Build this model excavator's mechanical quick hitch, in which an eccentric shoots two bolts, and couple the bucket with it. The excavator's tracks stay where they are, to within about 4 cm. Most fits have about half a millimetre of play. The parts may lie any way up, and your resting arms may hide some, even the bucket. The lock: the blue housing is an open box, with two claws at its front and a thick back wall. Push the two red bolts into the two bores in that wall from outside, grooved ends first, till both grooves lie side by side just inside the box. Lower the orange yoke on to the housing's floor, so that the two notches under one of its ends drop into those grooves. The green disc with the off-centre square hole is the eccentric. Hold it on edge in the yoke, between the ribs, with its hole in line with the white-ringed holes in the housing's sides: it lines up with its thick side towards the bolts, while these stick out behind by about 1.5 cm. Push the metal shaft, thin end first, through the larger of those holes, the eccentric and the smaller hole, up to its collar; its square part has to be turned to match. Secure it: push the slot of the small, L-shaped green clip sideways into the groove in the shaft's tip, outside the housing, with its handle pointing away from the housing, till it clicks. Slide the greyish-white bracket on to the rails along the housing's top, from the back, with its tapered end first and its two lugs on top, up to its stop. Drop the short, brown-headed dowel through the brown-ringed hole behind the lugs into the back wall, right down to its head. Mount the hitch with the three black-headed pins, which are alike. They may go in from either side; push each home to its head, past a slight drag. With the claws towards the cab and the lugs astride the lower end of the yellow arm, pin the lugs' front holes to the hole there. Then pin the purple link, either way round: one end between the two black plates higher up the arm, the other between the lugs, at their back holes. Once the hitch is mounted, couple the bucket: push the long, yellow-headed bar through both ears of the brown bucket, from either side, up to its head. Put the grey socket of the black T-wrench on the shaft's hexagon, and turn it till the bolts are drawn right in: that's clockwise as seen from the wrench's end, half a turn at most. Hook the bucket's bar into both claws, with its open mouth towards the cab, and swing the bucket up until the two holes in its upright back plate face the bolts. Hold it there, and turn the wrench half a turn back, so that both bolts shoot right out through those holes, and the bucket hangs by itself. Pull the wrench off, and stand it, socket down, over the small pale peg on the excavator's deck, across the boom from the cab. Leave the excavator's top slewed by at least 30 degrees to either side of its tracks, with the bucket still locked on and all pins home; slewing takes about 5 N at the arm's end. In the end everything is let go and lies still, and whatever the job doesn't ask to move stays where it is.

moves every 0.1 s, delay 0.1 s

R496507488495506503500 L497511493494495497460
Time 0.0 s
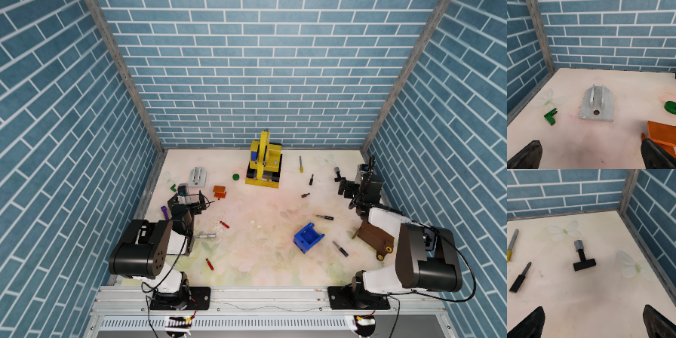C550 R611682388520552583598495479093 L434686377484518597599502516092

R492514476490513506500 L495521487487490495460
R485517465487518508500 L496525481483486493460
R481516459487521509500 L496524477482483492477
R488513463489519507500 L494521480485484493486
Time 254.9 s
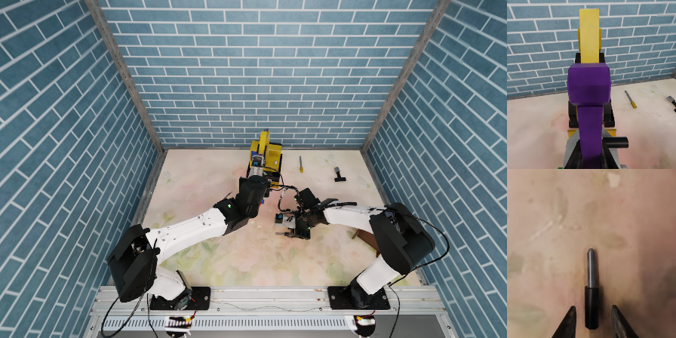C550 R539711343458591502511502599034 L507647375518524596598500482014

R491487503507496531500
R491486503508496531500
R493486503508496531500
R495486503508497530500
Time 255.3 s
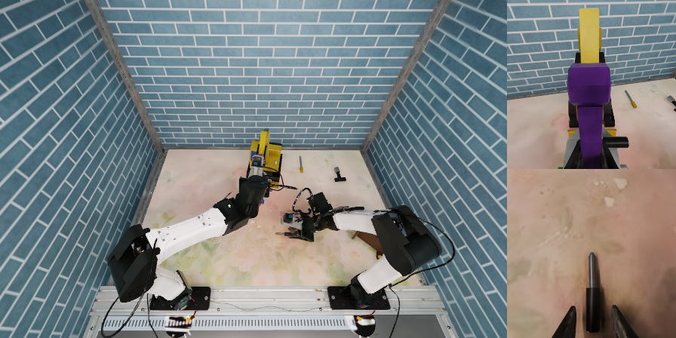C550 R539711343436577504511503599034 L507647375517524596598500482014

R496488503507497529500
R497496499505497524500
R498500498504497519500
R498498498504498514500
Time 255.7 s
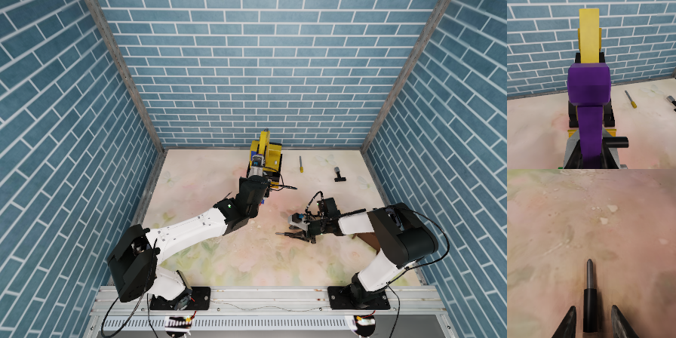C550 R540711343420560507511503599034 L507647375517524596598500482014

R498498499503499509500
R499500499502499506500
R501504498500500504500
R502505496499500503500
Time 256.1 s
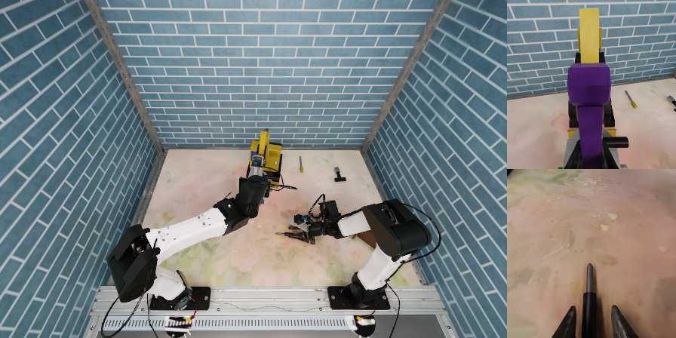C550 R539711344416554507509500600034 L507647375517524596598500482014

R503505495
R503504495
R503503495
R503502495
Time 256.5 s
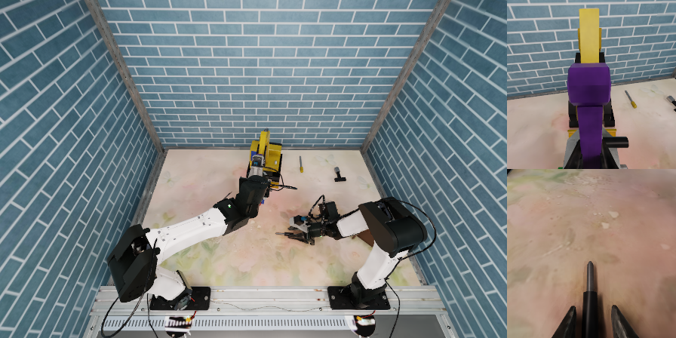C550 R539713343416553507509500600034 L507647375517524596598500482014

R503501496
R503501496
R503501496
R502501496
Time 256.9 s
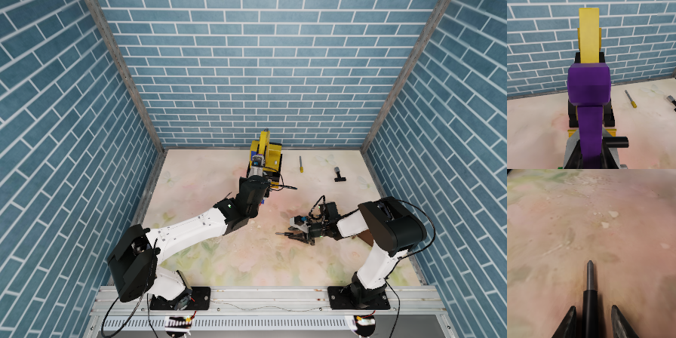C550 R539713343415553508509500600034 L507647375517524596598500482014

R501500497
hold
hold
hold
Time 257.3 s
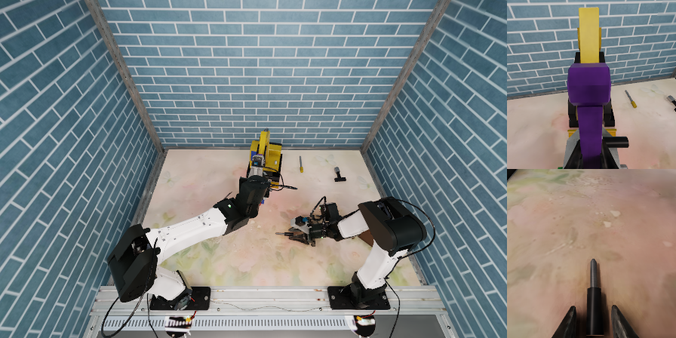C550 R540713342415552507509501600034 L507647375517524596598500482014

hold
R500501500499500499472
R500501500499500499472
R500501500499500499487
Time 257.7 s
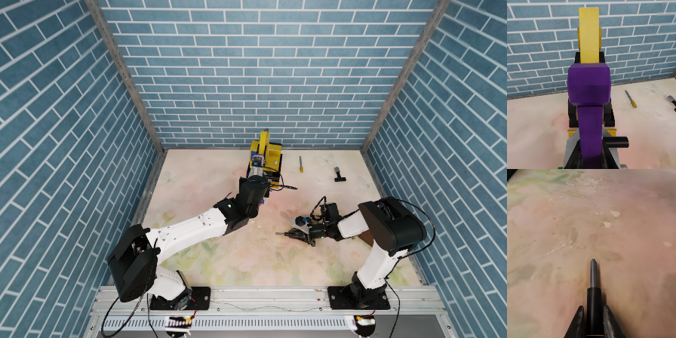C550 R540713342415552507509502600016 L507647375517524596598500482014

R500501500499500500494
R500500500499500500494
R500500500499500500494
R501493495495500499490
R502486490490501498490
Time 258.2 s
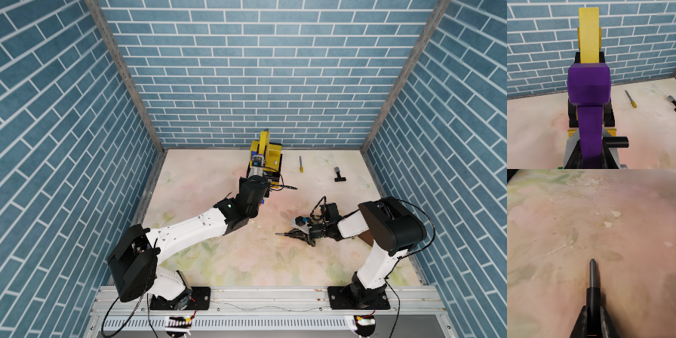C550 R540713342415552506509502600013 L507647375517524596598500482014

R501468492488501499490
R499453498488502500490
R495439506489503502490
R494434507487503503490
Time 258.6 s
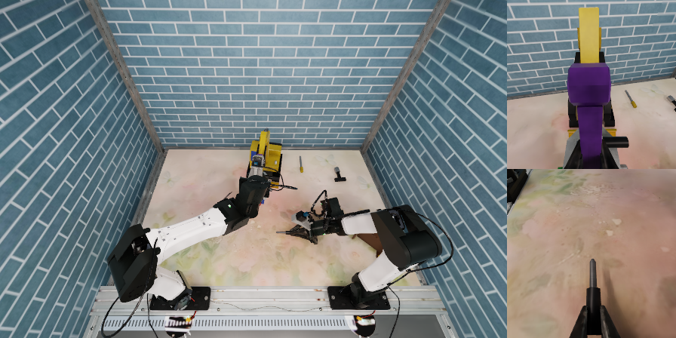C550 R540703342415553503510510599013 L507647375517524596598500482014

R493433508485503504490
R491432510485503505490
R490431513484503506490
R488430515484503506490
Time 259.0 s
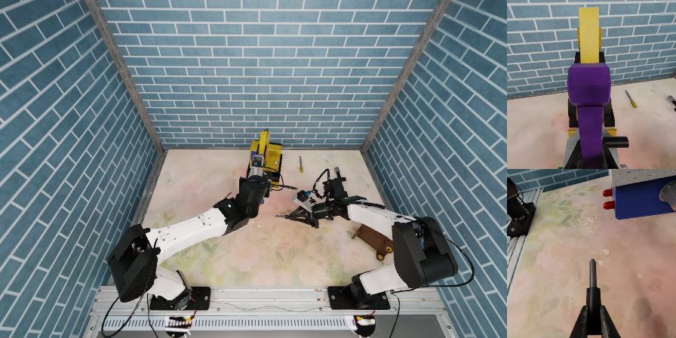C550 R537682349413550502513518597013 L507647375517524596598500482014

R486437520483503507490
R483447523480503508490
R485473520479502507490
R488488515481502505490
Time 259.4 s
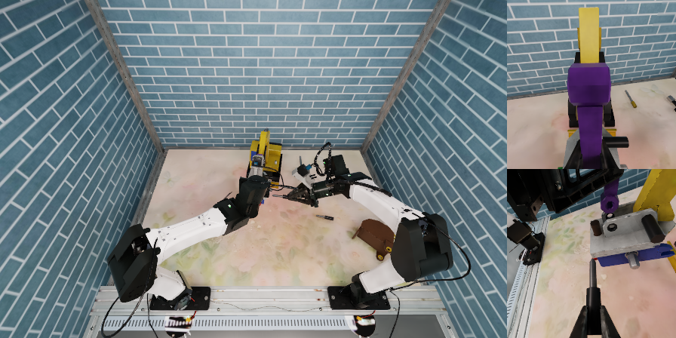C550 R533663359410544499514531594013 L507647375517524596598500482014

R491495510485501504490
R492493508490501504490
R493491508494501504490
R494490506496500504490
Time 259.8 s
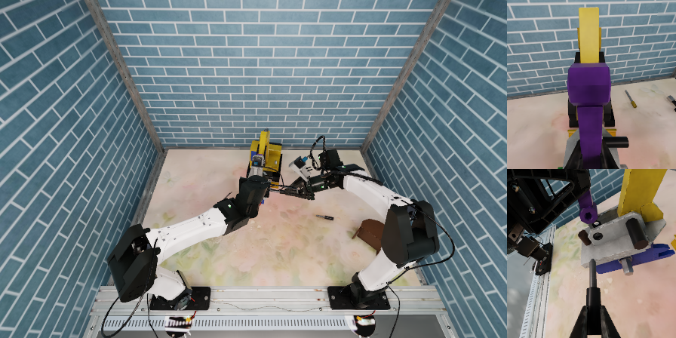C550 R531663363409542495516546587013 L507647375517524596598500482014

R493492507498500504490
R493494508498500504490
R494497508498500503490
R494496508500499503490
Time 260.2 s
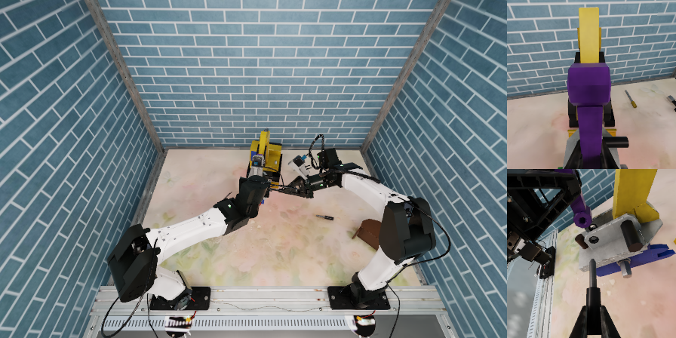C550 R530663364409540493516551584013 L507647375517524596598500482014

R494493507502499503490
R495491504503499503490
R496490503503499503490
R496491503503499503490
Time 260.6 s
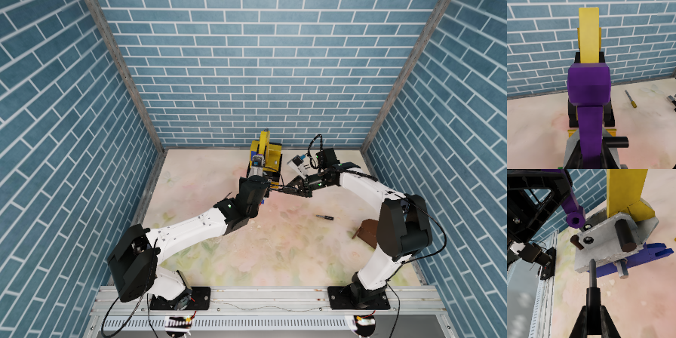C550 R530664365409540493516553583013 L507647375517524596598500482014

R496491503503499503490
R496492503503499502490
R497494502
R498497500
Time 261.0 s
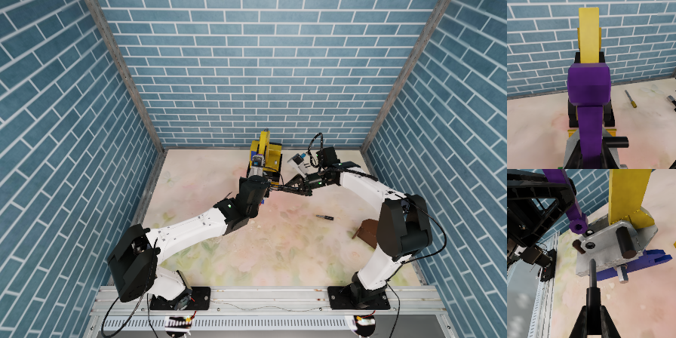C550 R529662366408538493515551584013 L507647375517524596598500482014

R498500499
R499501498
hold
hold
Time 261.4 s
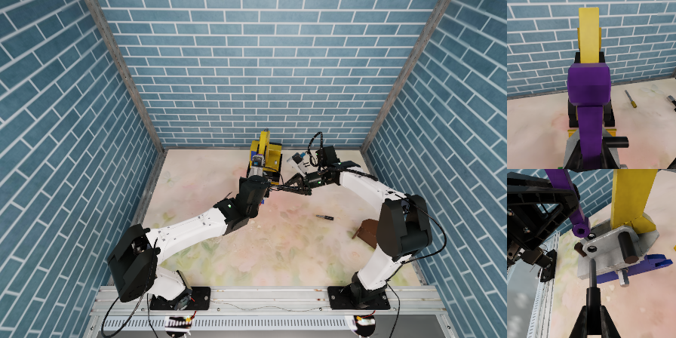C550 R529662366408538493514551585013 L507647375517524596598500482014

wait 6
R497502500 L500501500
R494502501 L500502499
R491502501 L500505499501500501490
R490503502 L500507499
R493504503 L500507499
R496505504 L499512498
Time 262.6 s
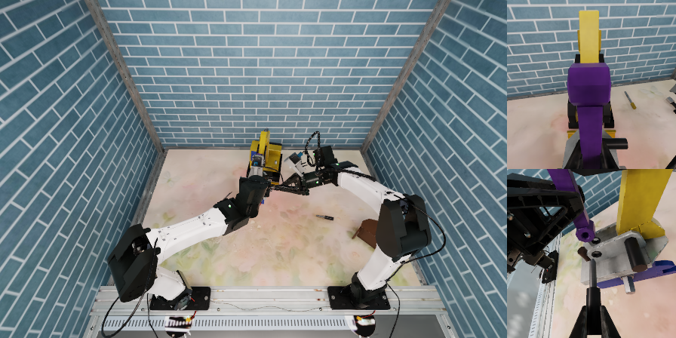C550 R526661366407537492513551585013 L507647375518523596598499482014

R498506504 L499515498
R499507503 L499516498
R499507503 L499515498
R500508503 L499512498
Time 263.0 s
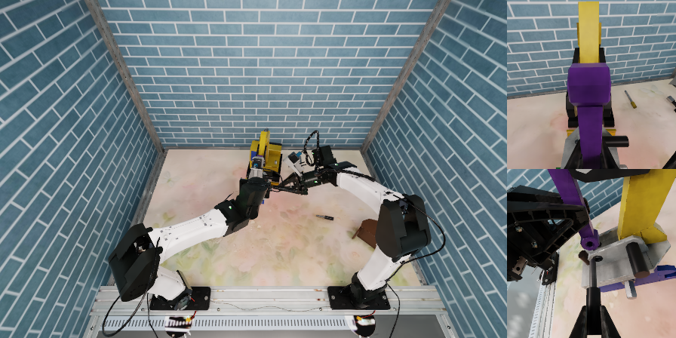C550 R525660366407536492512551585013 L507649375518523596598499482014

R500508503 L499512498500501503490
R500508503 L500512498499501503490
R501507503 L500512498499501503490
R501506502 L499512498499501503490
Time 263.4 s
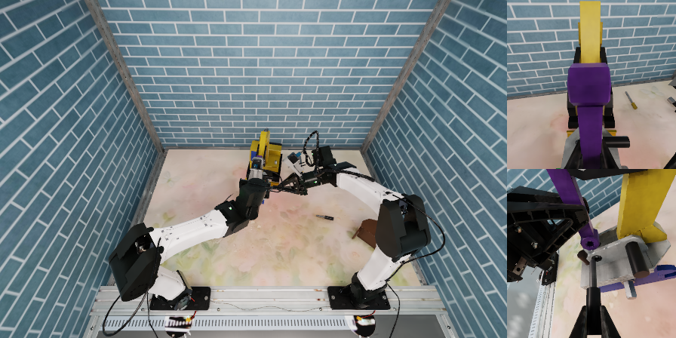C550 R525661366407536492513551585013 L507649375517522596598499482014

R501503501 L500512498499501503490
L500512498499501503490
L500512498498501503490
L500511498498501503490
